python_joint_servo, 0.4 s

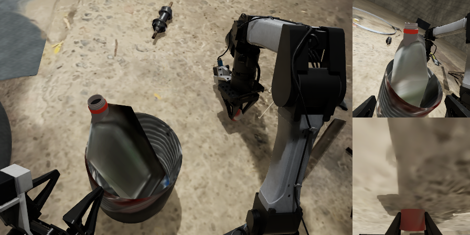R joints -20 124 87 -71 6 -19, 299 -437 23, -33 2 -95, -2 -100 -1, 31. L joints -63 60 19 35 -10 -26, 185 7 220, 60 -80 -11, -70 -58 41, 95. Camera 0 -9 717, 42 -32 -85, -41 -90 14
right.servo_j([-0.352, 2.164, 1.521, -1.246, 0.097, -0.324])
right.gripper.move(0.031)
left.servo_j([-1.107, 1.055, 0.338, 0.607, -0.178, -0.452])
left.gripper.move(0.095)

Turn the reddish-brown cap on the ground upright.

right.servo_j([-0.352, 2.160, 1.518, -1.234, 0.102, -0.323])
right.gripper.move(0.025)
